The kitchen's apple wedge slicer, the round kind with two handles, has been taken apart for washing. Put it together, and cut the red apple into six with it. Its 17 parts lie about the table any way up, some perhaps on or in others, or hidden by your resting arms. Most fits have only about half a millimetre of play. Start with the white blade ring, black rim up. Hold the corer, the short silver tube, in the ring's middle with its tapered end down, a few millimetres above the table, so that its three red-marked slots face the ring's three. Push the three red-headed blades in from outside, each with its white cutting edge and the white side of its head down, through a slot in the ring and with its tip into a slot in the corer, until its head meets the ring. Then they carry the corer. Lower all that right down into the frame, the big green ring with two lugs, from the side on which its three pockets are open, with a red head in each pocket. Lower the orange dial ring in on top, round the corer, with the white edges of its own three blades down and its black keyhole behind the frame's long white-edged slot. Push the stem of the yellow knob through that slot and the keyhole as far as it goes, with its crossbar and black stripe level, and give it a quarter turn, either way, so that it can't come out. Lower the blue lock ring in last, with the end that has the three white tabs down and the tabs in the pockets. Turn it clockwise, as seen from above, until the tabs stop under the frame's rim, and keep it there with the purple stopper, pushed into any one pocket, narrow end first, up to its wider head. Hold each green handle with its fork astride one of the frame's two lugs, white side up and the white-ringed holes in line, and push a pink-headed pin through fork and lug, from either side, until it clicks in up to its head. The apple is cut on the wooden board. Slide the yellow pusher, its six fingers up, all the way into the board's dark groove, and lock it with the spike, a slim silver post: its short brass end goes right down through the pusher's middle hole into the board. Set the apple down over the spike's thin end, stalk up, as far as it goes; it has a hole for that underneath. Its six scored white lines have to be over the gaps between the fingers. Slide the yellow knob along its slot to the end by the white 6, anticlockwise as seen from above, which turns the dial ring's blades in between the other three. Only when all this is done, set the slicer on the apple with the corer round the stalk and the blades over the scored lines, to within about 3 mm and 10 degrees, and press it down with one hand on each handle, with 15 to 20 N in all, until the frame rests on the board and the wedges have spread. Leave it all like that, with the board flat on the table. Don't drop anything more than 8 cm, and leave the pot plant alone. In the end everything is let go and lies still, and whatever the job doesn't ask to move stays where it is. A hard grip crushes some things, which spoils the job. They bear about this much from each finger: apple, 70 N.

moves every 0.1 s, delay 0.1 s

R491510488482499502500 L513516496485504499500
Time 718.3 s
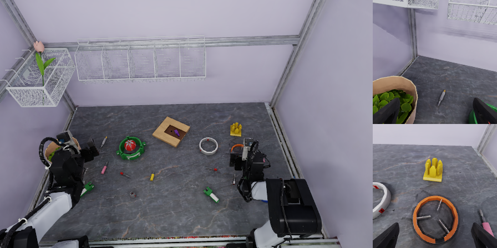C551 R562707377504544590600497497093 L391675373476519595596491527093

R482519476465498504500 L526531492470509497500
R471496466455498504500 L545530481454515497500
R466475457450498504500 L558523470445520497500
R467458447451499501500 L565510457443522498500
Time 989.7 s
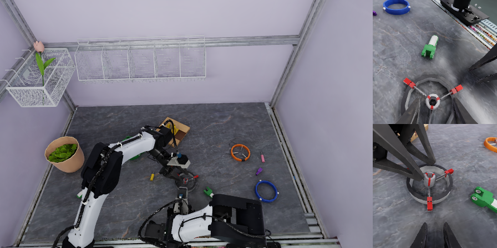C551 R497713326515551584599494486022 L496711347568558455454486413044

R567448469461492467500 L497477520502450536511
R576460462448486460500 L495482517503449536508
R575471461438477462500 L491492513501449537512
R570476460433471467500 L485499511500449538508
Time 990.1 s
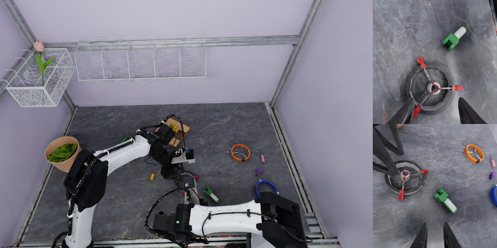C551 R512697320524570567595467501022 L494707348555581480502475403059

R558478461432463480500 L482499508499450538511
R546479462431457493500 L482495508500450538508
R532481467436452509500 L486499507501454536511
R519481472441448522500 L485509503499457536507
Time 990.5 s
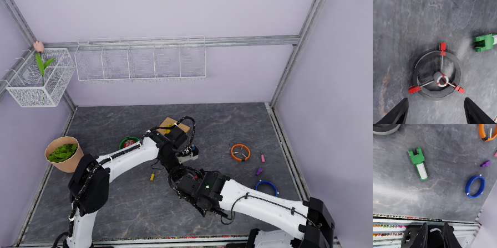C551 R531690314529593523581464546022 L492707349528596496552481417073

R505483482453446537500 L491512503499469528507
R495483492463447550500 L498509505501479519500
R486485506476450561500 L498500505503488511500
R478487517486453569500 L498493504504494506500
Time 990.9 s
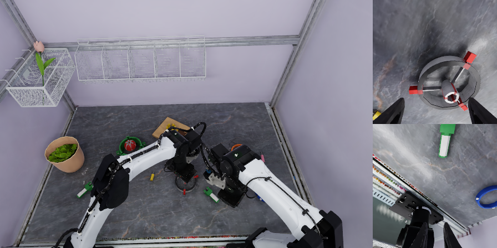C551 R539687313505599485562508578022 L493713350504600496577494436081

R470491531498458575500 L498490502504497504500
R464492543509464578500 L500491503504499502500
R459495558525472578500 L501492503504500502500
R457496571539482575500 L502493503504501501500
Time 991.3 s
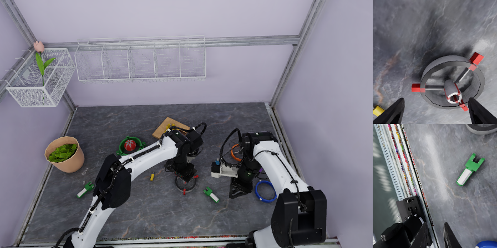C551 R537690322458584466520545587022 L492713350501600496580497440081

R457503579548493564500 L502494503504501501500
R460511582550500555500 L501496502
R466520565539503541500 L500497502
R473525550529503530500 L500497502
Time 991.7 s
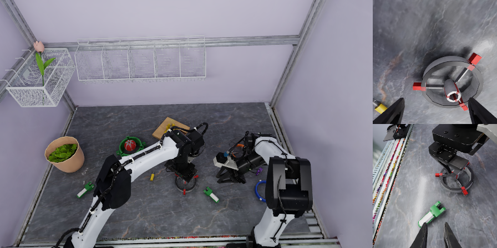C551 R527700341420558482491517598022 L492712350500600499579500439081

R482521526516503519500
R488516510506503513500
R492503504502503510500
R493494505501503509500
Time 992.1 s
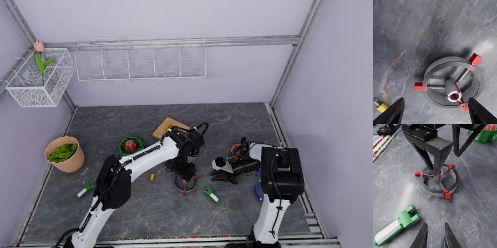C551 R524711347414549490490503599022 L492712351500600500579500439081

R494488506502503509500
R494487505501503509500
R494487504500503509500
R494487503499503509500
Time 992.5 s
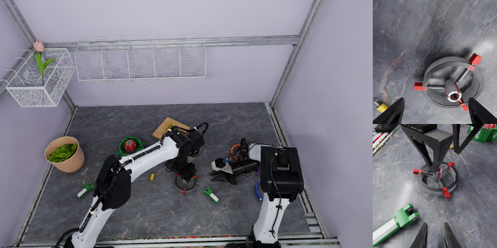C551 R524712348413549491490501599022 L492712351500600500579500439081

R494488502499502508500
R495490502499502507500
R497493501499501505500
R498495500499501503500
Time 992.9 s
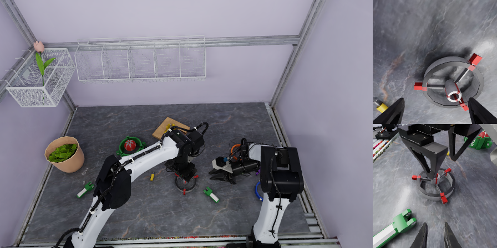C551 R522710348411544493492500600022 L492712351500600500579500439081

R499497499
hold
hold
hold
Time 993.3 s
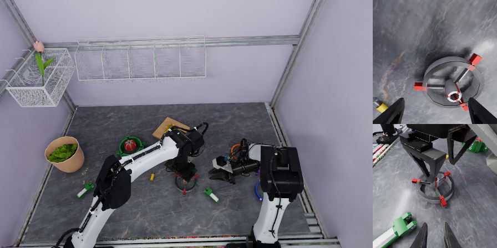C551 R522709348409542493492500600022 L492712351500600500579500439081

hold
L502507502501500499500
L504514504502499499500
L503519503
L500522500
